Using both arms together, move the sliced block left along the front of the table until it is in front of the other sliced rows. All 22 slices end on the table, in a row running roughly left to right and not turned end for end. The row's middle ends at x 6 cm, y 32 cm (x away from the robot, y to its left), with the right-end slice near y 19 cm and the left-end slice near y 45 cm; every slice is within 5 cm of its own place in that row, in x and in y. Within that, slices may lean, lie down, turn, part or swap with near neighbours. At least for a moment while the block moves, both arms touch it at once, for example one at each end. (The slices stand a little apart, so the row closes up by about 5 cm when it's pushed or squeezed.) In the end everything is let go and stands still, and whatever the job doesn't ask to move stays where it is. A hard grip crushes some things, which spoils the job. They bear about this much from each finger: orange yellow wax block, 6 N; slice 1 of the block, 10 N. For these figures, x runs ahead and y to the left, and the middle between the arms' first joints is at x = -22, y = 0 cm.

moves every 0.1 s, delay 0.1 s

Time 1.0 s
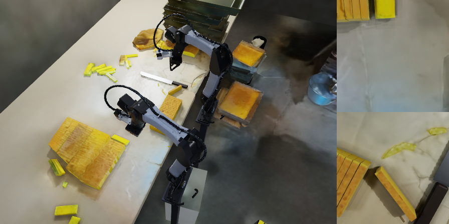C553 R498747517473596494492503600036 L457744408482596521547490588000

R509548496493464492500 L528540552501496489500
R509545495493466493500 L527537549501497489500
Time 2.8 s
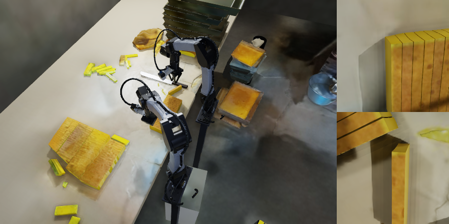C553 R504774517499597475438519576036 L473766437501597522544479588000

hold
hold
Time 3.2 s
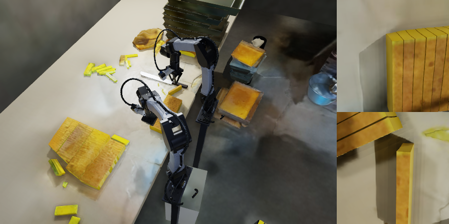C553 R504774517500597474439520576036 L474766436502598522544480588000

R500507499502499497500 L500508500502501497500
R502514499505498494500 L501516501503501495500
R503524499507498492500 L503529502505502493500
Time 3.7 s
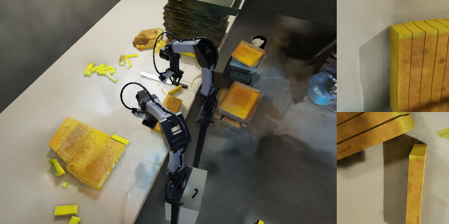C553 R506778514506597475438523575036 L476773435508597521542478588000

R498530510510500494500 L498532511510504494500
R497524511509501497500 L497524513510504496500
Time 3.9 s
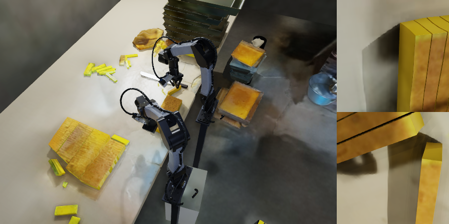C553 R506782513512597478438525574036 L477780433513597522541475587000

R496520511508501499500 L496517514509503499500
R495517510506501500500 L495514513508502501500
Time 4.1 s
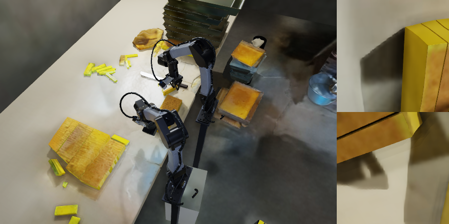C553 R507786514514597480438524575036 L477785434517596524541471586000

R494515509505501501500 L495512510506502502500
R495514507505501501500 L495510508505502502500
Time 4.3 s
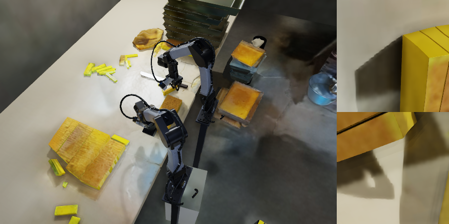C553 R507788514514597481438523575036 L477788435517595526542469586000

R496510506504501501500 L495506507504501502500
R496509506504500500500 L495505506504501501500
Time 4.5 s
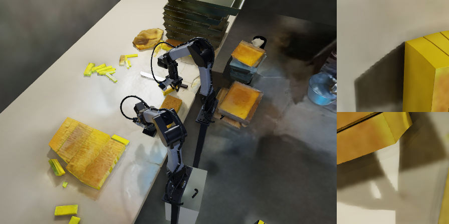C553 R507790514513597481439523576036 L477790435517595527542469585000

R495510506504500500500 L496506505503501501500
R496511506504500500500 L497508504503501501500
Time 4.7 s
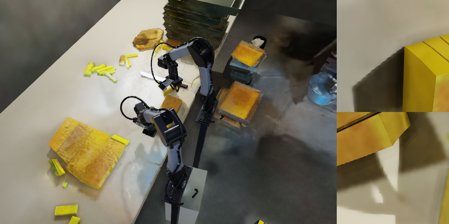C553 R507791515513597482439523576036 L477790436517595527542468585000

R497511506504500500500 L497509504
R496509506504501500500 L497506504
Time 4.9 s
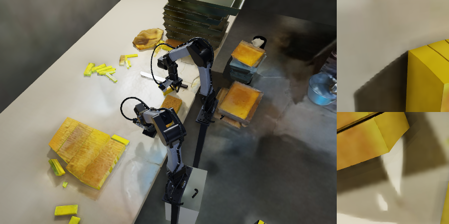C553 R507792515514597482438523575036 L477792436517595527542468585000

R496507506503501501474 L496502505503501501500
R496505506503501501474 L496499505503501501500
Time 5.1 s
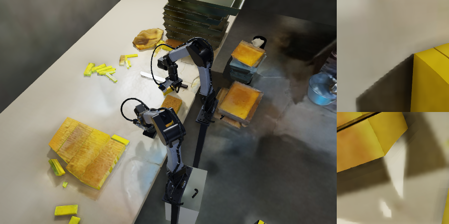C553 R506793515514597482439522576030 L477793436517595527542468585000

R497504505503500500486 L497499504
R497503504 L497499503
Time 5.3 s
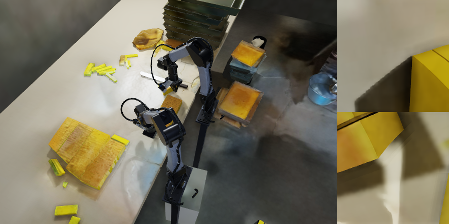C553 R506793515513598482438522576011 L477793436517595528542468585000

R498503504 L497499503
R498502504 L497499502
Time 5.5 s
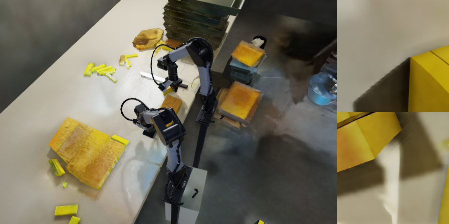C553 R506793515513598483439522576010 L476793436516594528543467584000

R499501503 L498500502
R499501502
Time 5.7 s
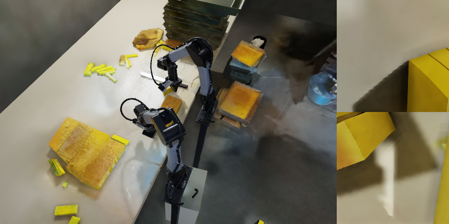C553 R506794516513598484439521576010 L476793437516594529543467584000

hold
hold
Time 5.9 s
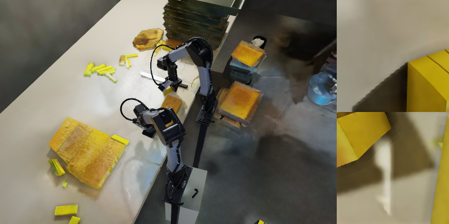C553 R506794516513598485439520576010 L476793437516594530543466584000

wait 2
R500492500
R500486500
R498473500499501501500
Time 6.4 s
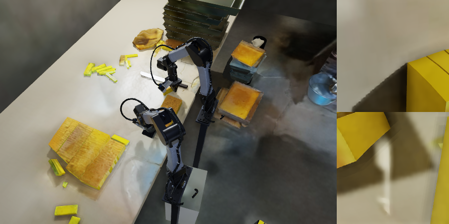C553 R506794516514598485439521576010 L476793437516594530543466584000

R496460501499501502500
R487451502496502507526
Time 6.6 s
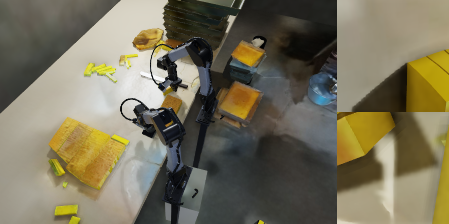C553 R506792516514598484439522576010 L476793437516594530543466584000

R481446501493504511526
R481453498490505512514
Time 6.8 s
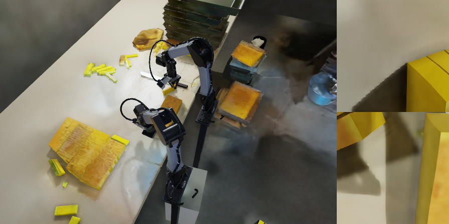C553 R503786518512598484439519576028 L476793437516594530543466584000

R484461496489505512500
R493474493490503508500
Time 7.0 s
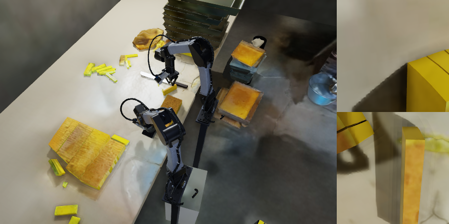C553 R499780519506598481439518577035 L476793437516594530543466584000

R497482492493501505500
R499488493495500504500
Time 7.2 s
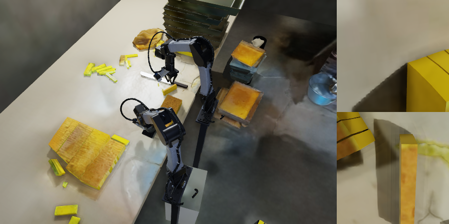C553 R498777518503597478440519578035 L476793437516594530543466584000

R499490496496500504500
R498490497497500504500
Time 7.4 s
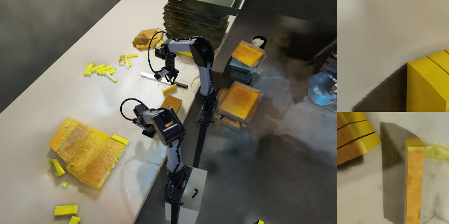C553 R498777518503597476440521577035 L476793437516594530543466584000

R498490498498500504500
R498491499499501503500
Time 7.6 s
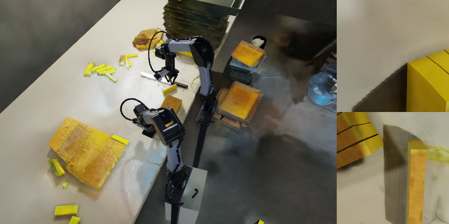C553 R498776517502597475440521577035 L476793437516594530543466584000

R498493500
R499494500
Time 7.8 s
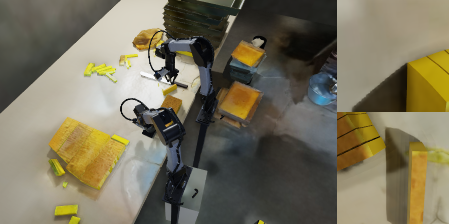C553 R498775517501596474440522577035 L476793437516594530543466584000

R500496501
R500498501
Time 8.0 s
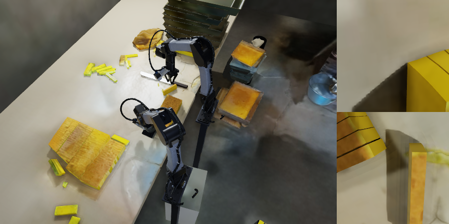C553 R497775517500596474440521577035 L476793437516594530543466584000

hold
hold
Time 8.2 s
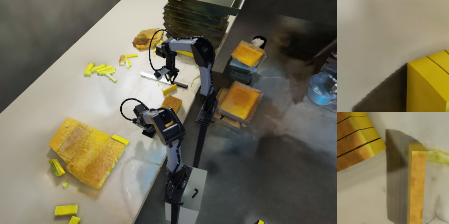C553 R497774517499597474440521577035 L476793437516594530543466584000

hold
R499509502503498496500
R499518503506497492500
R499530505509496489500
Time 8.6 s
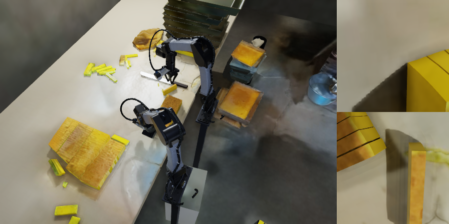C553 R498774517500597474440520577035 L476793437516594530543466584000

R499539505509496487500
R501542505508497487500
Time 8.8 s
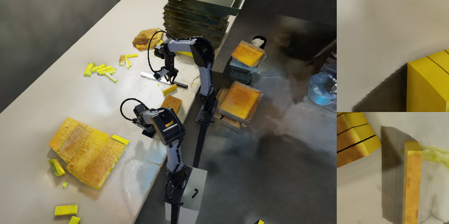C553 R497776517503598478438519576035 L476793437516594530543466584000

R504540505506499490500
R504534505505500493500
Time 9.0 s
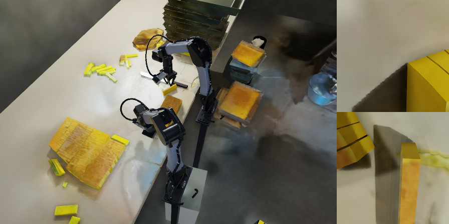C553 R496781517508598481438520576035 L476793437516594530543466584000

R503530504504500495500
R502528502502500496500
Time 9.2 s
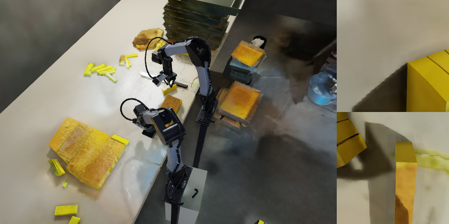C553 R496784518510598483438519576035 L476793437516594530543466584000

R503525500502500496500
R504524499501500496500
